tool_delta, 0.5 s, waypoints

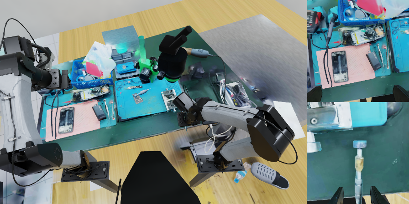R 151 805 398, -4 95 30, 99 0 12, 37. L -384 531 429, -4 88 48, 100 -1 9, 92. Camera 837, -1 84 54, 100 1 0

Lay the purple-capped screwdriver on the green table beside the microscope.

R495503516499499502499
